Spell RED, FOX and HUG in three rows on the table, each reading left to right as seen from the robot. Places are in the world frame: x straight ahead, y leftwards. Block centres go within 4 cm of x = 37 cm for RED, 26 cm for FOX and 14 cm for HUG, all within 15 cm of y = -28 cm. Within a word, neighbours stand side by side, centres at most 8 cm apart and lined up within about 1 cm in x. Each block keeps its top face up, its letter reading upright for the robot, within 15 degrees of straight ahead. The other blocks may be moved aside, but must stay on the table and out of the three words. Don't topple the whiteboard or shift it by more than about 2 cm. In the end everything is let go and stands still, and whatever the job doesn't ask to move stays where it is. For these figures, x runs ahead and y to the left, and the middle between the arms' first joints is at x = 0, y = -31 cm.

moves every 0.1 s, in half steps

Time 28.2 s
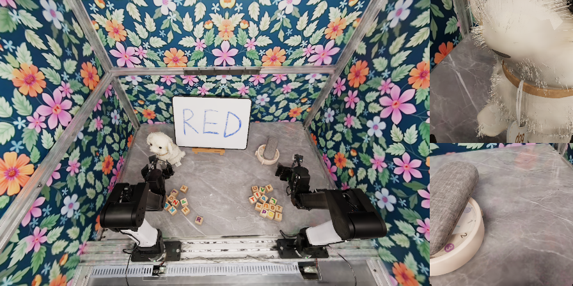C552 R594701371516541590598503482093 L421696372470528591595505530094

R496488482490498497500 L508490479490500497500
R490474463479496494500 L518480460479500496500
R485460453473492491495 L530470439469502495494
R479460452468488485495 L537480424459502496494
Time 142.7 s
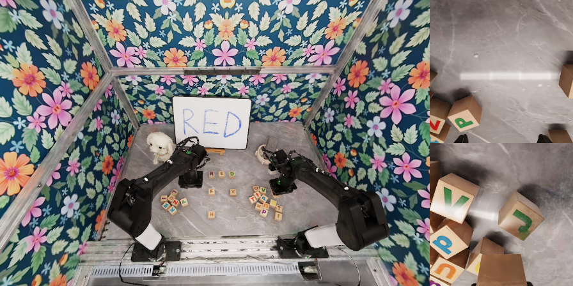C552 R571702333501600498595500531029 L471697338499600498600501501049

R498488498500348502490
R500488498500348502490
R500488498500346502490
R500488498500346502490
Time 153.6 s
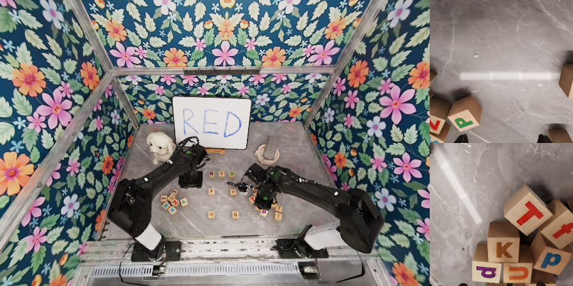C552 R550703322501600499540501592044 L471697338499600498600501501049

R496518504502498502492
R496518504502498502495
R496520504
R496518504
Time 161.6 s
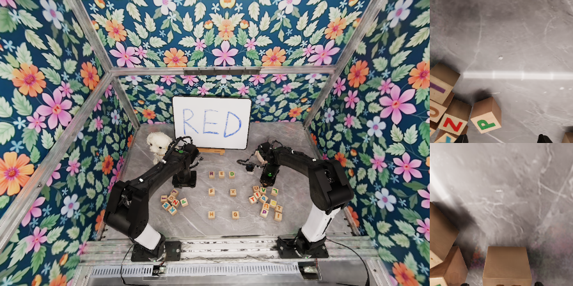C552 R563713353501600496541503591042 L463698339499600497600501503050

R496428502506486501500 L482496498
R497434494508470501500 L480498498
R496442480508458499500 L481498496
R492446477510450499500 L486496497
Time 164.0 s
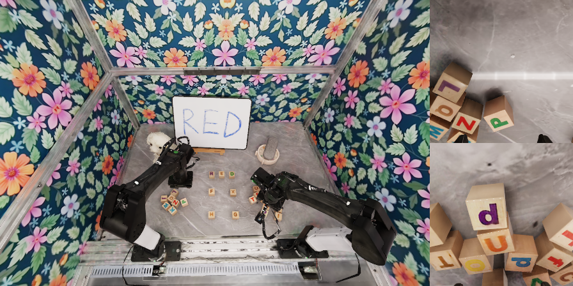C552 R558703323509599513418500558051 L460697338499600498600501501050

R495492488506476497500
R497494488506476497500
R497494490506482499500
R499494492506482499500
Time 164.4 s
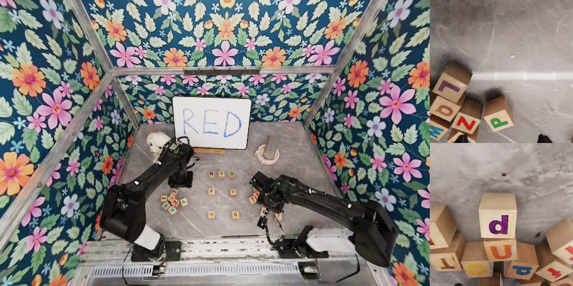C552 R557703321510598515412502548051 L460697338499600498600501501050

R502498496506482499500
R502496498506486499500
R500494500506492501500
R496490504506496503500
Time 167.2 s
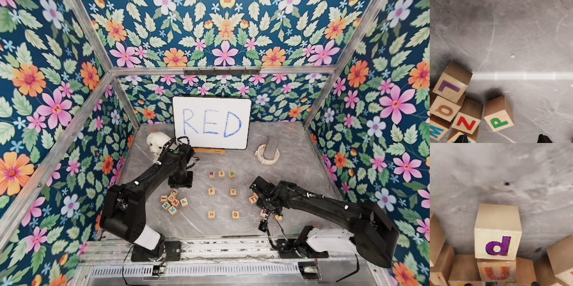C552 R557709321508598519408500540038 L460697338499600498600501501050

R504510500
R504508500
R504504500
R502502500
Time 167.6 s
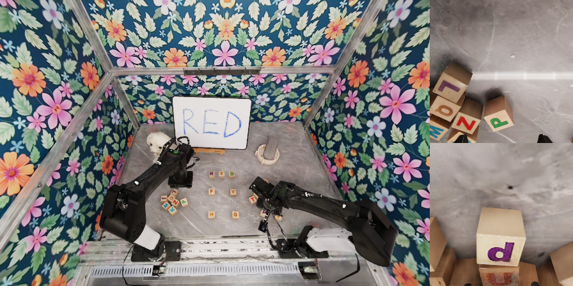C552 R557710321509598519408501540038 L460697338499600498600501501050

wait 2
R498510504
R497518508500500502500
R499524508
R499524508
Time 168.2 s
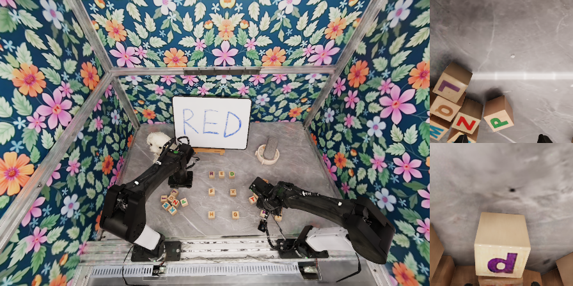C552 R558713321510598518409501542038 L460697338499600498600501501050

R497520506
R495518507
R496516504
R498516504500496500500
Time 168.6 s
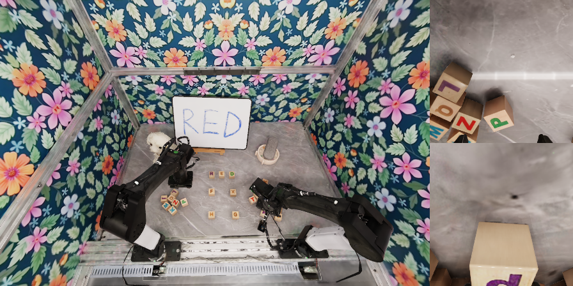C552 R559716322510598518409501542038 L460697338499600498600501501050

R498510502498496500462
R496506502498496500462
R496502500500496500472
R496502500500496500472
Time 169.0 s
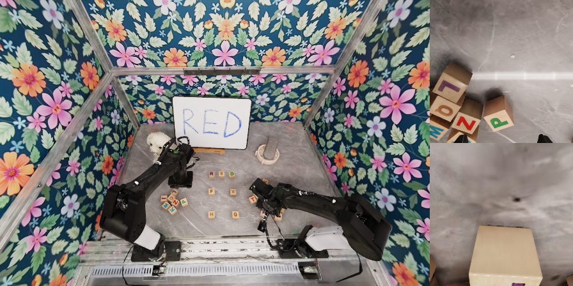C552 R559717322510598518409501542029 L460697338499600498600501501050

R496502500500496500472
R496476500
R496448500
R496412500
R494384503
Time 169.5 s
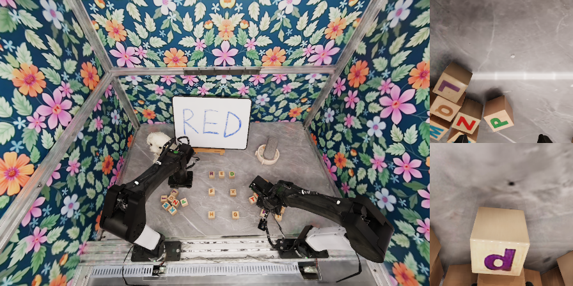C552 R558710323509598519409501542029 L460697338499600498600501501050

R500408498503538510490
R511448487501578514490
R516482480502614520490
R513490485506632523490
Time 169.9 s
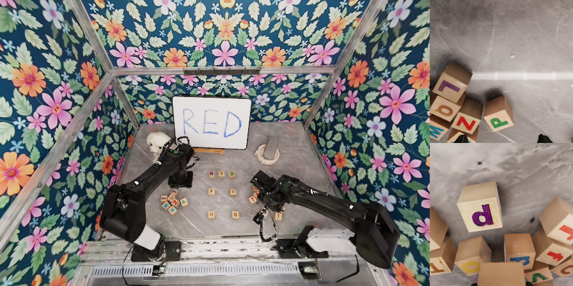C552 R558703323510598519427494569029 L460697338499600498600501501050

R505488491511642527490
R502488496513646529490
R500488496513648531490
R498488498515650531490
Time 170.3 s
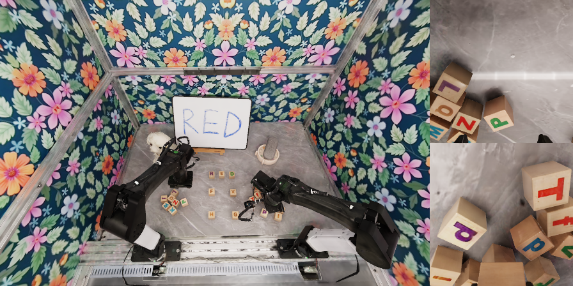C552 R559703322511598517488484598029 L460697338499600498600501501050

R498488498515650533490
R496488500515650533490
R476486496509620525490
R457484492502588520490
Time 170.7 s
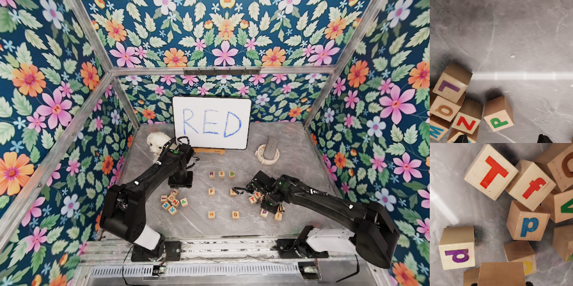C552 R558703322512598516550480584029 L460697338499600498600501501050

R429484489494568517490
R408484483490558519490
R426486485492546517490
R426486481489546515490
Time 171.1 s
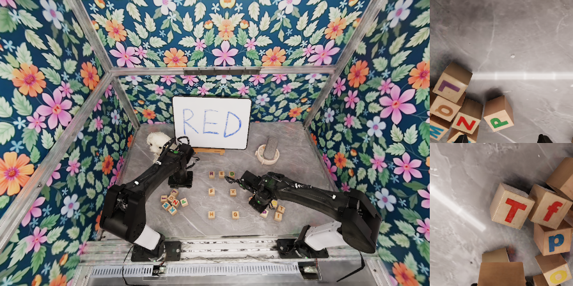C552 R547703320510599510570486570029 L460697338499600498600501501050

R421486478487548511490
R430486481489540511490
R426488479487542511490
R423486478485546510490
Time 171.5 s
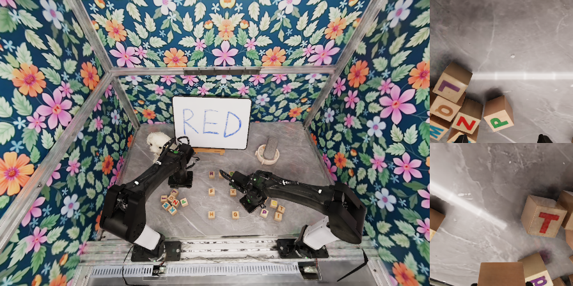C552 R537703318509600503582491556029 L460697338499600498600501501050

R432486483487538507490
R426488479487540507490
R425488473484546506490
R435486478486538503490
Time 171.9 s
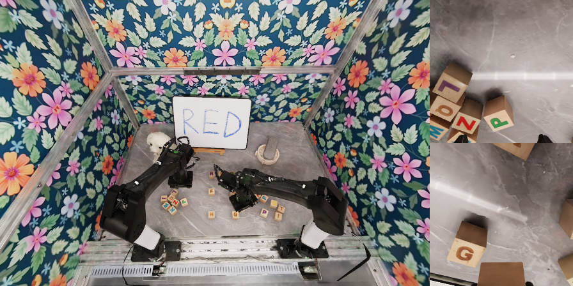C552 R526703316506600495591496541029 L460697338499600498600501501050

R427490477484540504490
R427492473482544502490
R441492478486536501490
R443498476486534501490
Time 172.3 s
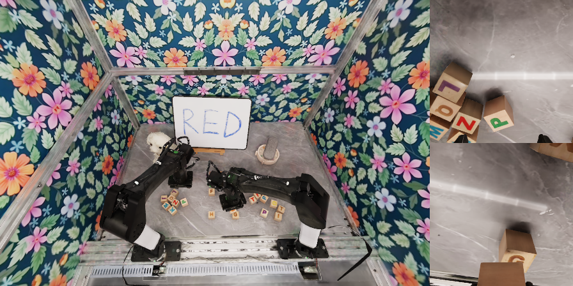C552 R516704315505599488597498524029 L460697338499600498600501501050

R447502475484536500490
R442512482484536502490
R446520481486534501490
R464524484488526501490
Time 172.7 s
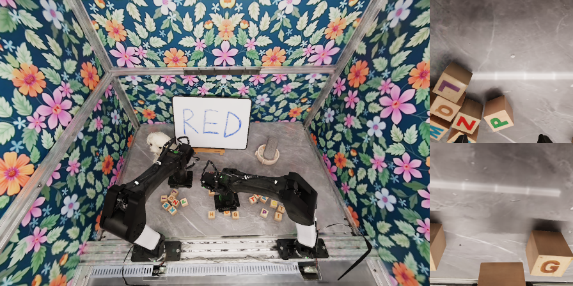C552 R510708313504598481600497509029 L460697338499600498600501501050

R471522489492520505490
R477510492497512506490
R483512494496508504490
R491516491496504502490
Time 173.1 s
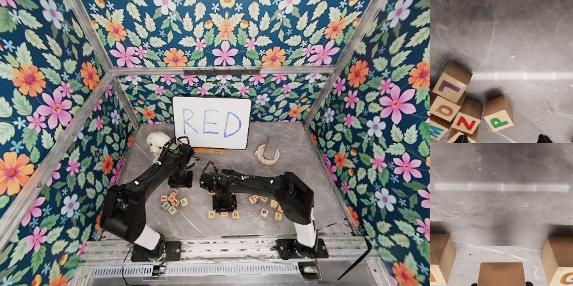C552 R508711313502598480600499503029 L460697338499600498600501501050

R493516491
R495518490
R495516490
R495514490
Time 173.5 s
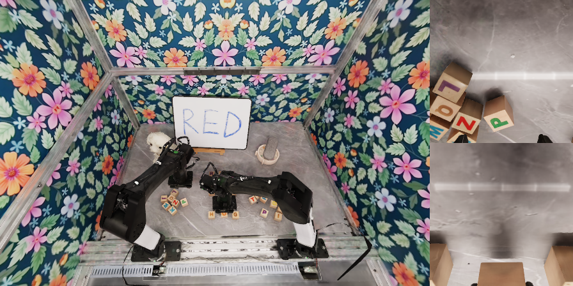C552 R508713313502598480600499503029 L460697338499600498600501501050

R497514494
R500514496496504498490
R502512498
R500508496
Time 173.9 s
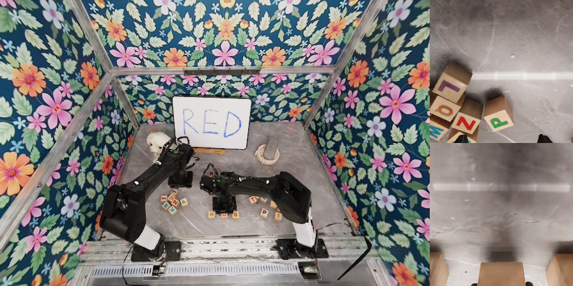C552 R508715313502598480600499503029 L460697338499600498600501501050

R499504494
R497500494
R497500494
R499500494
R499500494
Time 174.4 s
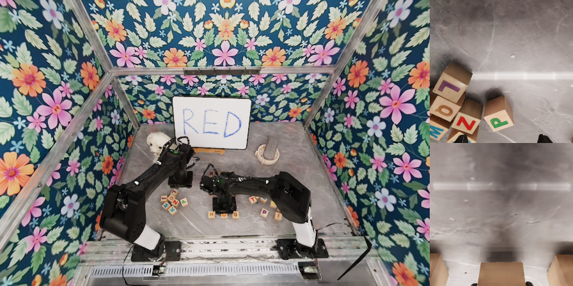C552 R508716312502598479600499503029 L460697338499600498600501501050

R500500496
hold
hold
hold
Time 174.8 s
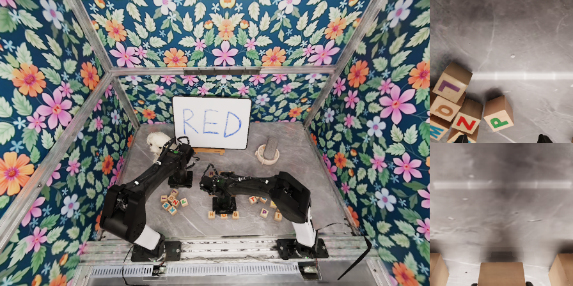C552 R508716312502598478600498502029 L460697338499600498600501501050

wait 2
R500500500500500500518
R500500500500500500518
R500500500500500500516
hold
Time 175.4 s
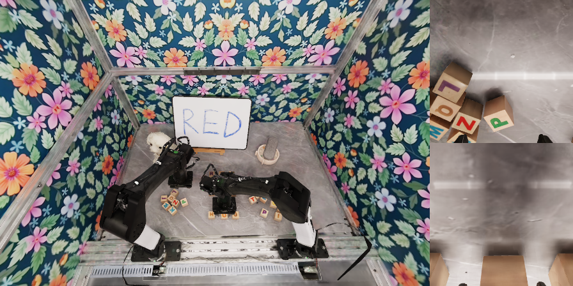C552 R508716312502598478600498502045 L460697338499600498600501501050

hold
hold
R500468500
R500434500
R515418505504486504500
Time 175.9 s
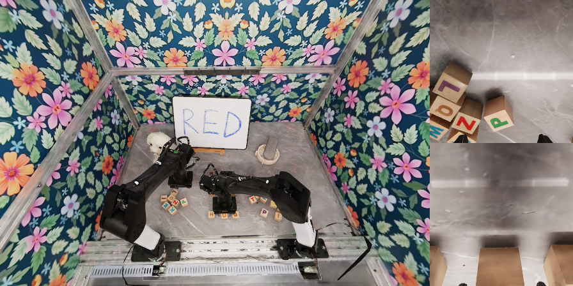C552 R508713312503597477600497502045 L460697338499600498600501501050

R527412509507474509500
R556426512509460511500
R574438521511450513500
R589460523511446511500
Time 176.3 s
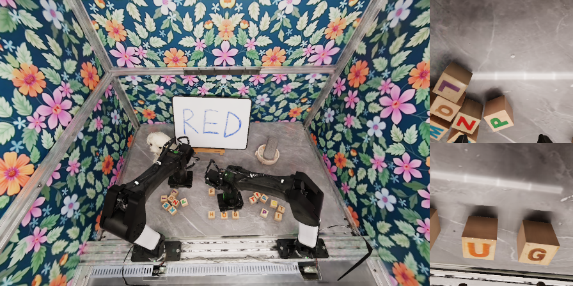C552 R513705313501598478599502514045 L460697338499600498600501501050

R591474525513442511500
R587480527515438511500
R583482528517436512500
R578482532518436514505
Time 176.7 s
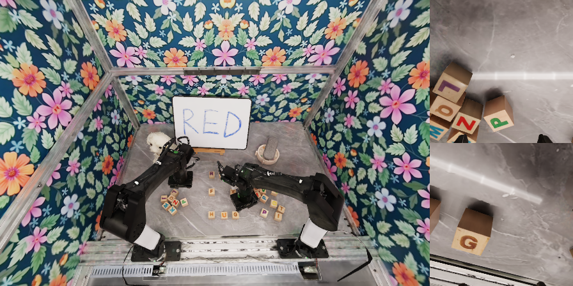C552 R530703315504598481591504540046 L460697338499600498600501501050

R578484534518436514505
R576486535520436514500
R578488534520434514500
R576488533519434512500
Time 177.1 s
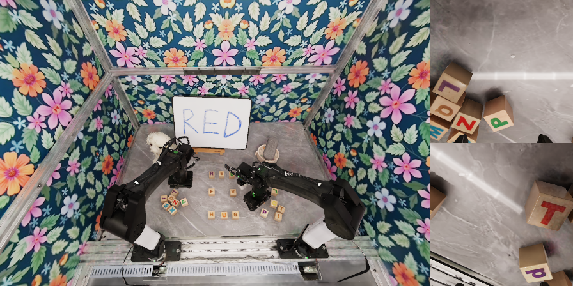C552 R544702318503599485578507562049 L460697338499600498600501501050

R576488535519434510500
R568490531517438508500
R563492528517440508500
R553492525517446506500
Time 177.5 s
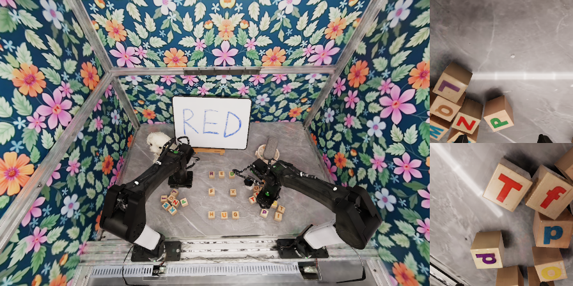C552 R556702322502599489561507579049 L460697338499600498600501501050

R547492523515450507500
R538492522515456505500
R534494521515462505500
R522496516512472503500
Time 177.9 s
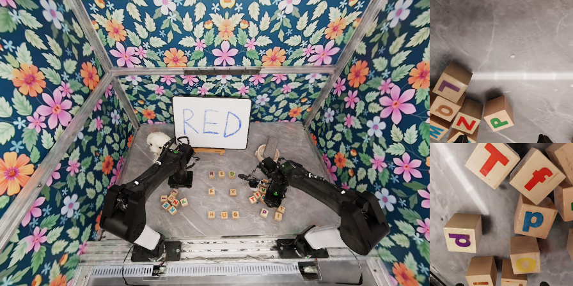C552 R562702323502600492546506588049 L460697338499600498600501501050

R518494514512474503500
R516494516512478503500
R516496515512482503500
R518496514512482503500
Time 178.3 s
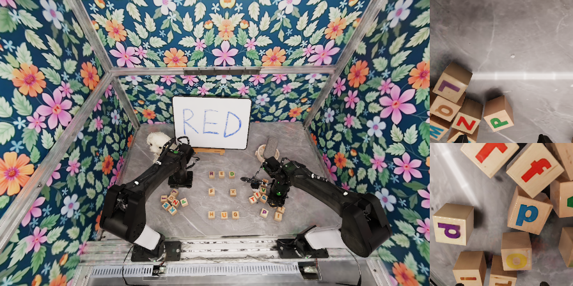C552 R565703324502600493539506592049 L460697338499600498600501501050

R516496515512482503500
R514496515512484503500
R509498511510484503500
R507500507510482503500
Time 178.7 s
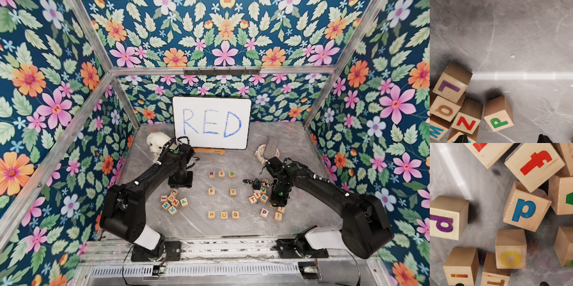C552 R567704325502600494534505594049 L460697338499600498600501501050

R505498508510486501500
R503496510510490501500
R501492512510494501500
R501492510510494503500
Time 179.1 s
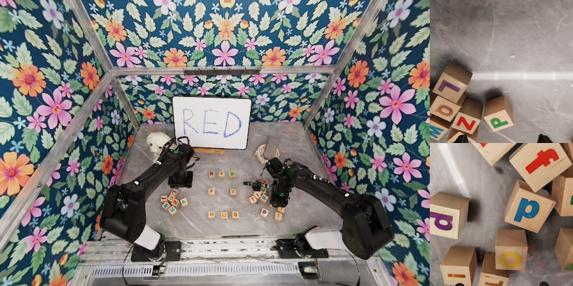C552 R567704324502600494531505595049 L460697338499600498600501501050

R501492510510494503500
R501492510510496503500
R501494508508496501500
R503496506
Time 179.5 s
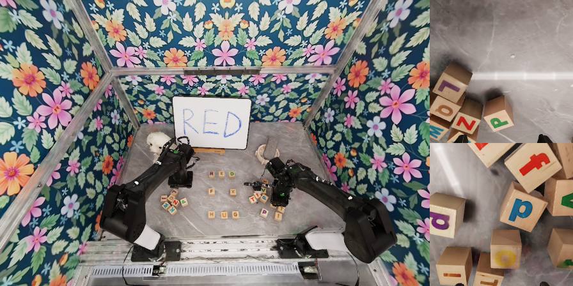C552 R567703325501600498529501596049 L460697338499600498600501501050

hold
hold
hold
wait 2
R504510502500504500500
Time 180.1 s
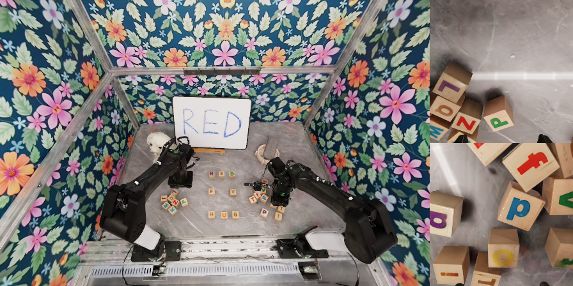C552 R567703326501600499528501596049 L460697338499600498600501501050

R507518505500506502500
R507516505
R505516506
R502516504500502502500
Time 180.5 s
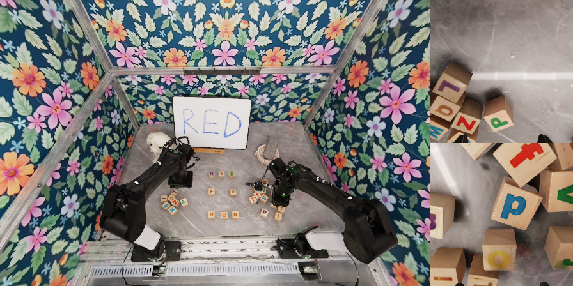C552 R569706326501600500531500595049 L460697338499600498600501501050

R502516502
R500516500
R498518502500502500500
R498516500
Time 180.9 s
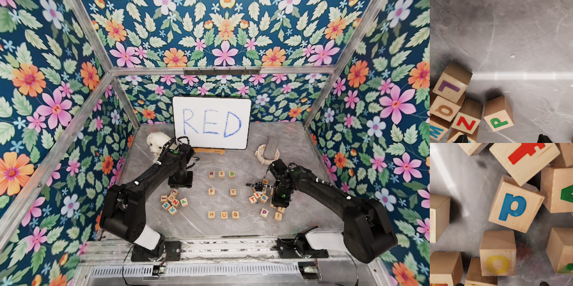C552 R570707326500600500531500595049 L460697338499600498600501501050

R498516498
R496516496496500498500
R495514494
R498512496
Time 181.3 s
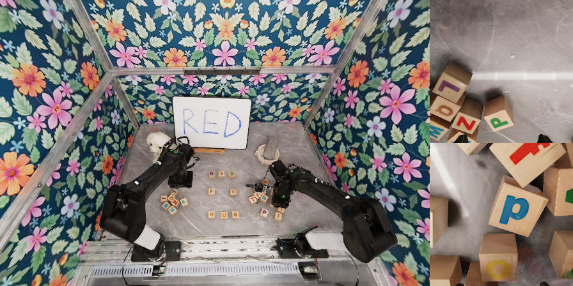C552 R570709326500600500531500595049 L460697338499600498600501501050

R498510496
R498508496
R498508496
R498508496
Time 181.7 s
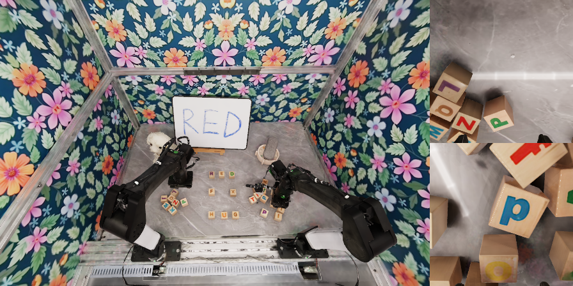C552 R570709326501600500531500595049 L460697338499600498600501501050

R498506498
hold
hold
hold
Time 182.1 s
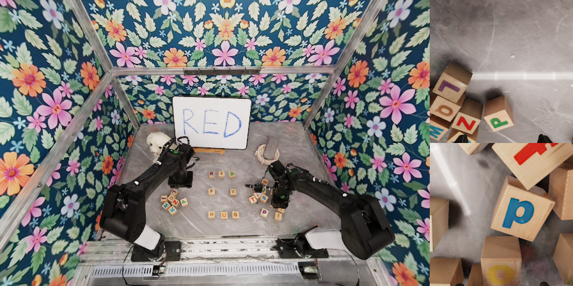C552 R569710325501600498532501595049 L460697338499600498600501501050

hold
hold
R498508504502500502500
R497518506
R498526504
